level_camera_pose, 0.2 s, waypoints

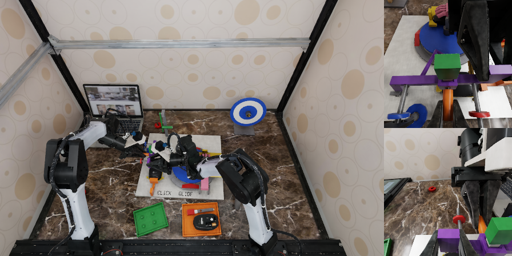R -174 748 446, -98 21 3, 5 6 100, 25. L -219 773 502, 79 61 -7, -7 -3 -100, 13. Camera 879, 0 76 65, 100 0 0
R457687362402521503505506600025 L445693375579561493493497400013

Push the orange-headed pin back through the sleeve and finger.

R457687362402521503504505600020 L449692374581558492493497400008
